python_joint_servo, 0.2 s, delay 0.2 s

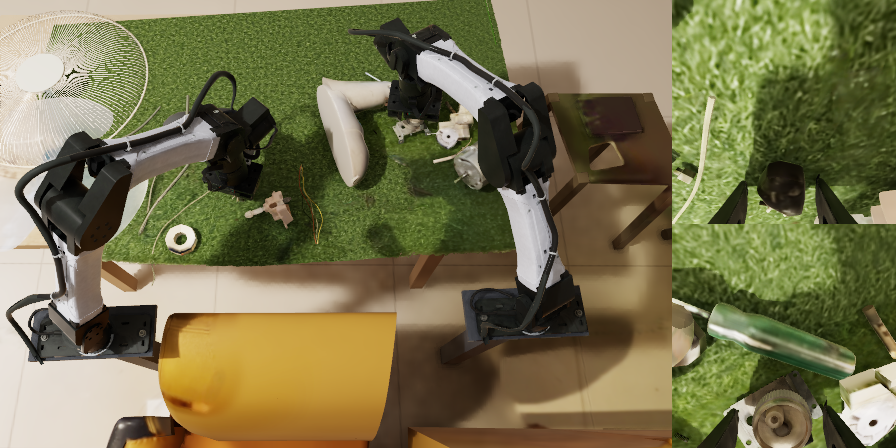R joints 26 134 111 -67 11 40, 420 -224 33, 8 -16 -98, -23 -96 13, 54. L joints -43 119 82 -54 1 -24, 275 142 15, -1 1 -100, -32 -95 -1, 43. Camera -168 -25 1036, 34 -2 -94, -5 -100 1
right.servo_j([0.462, 2.347, 1.938, -1.165, 0.186, 0.690])
right.gripper.move(0.054)
left.servo_j([-0.752, 2.079, 1.437, -0.946, 0.010, -0.424])
left.gripper.move(0.043)

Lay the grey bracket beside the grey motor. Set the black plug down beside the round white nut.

right.servo_j([0.459, 2.356, 1.944, -1.165, 0.182, 0.676])
right.gripper.move(0.044)
left.servo_j([-0.753, 2.078, 1.440, -0.950, 0.010, -0.412])
left.gripper.move(0.034)
